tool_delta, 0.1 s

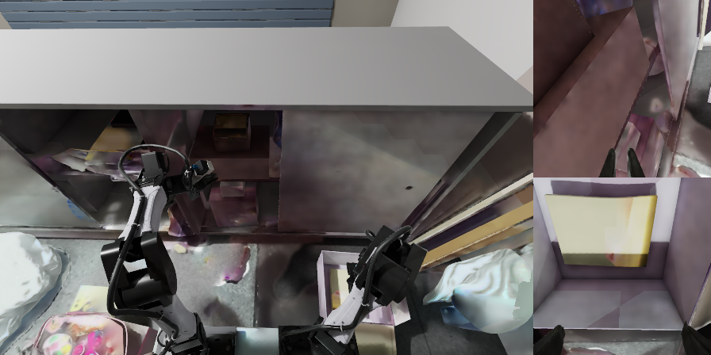R 294 938 267, -4 100 3, -10 2 -99, 91. L -185 606 518, 76 37 53, 40 38 -83, 8. Camera 1148, -1 76 65, 100 2 0

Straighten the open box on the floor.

R510482488505504499501 L500500500500500500501
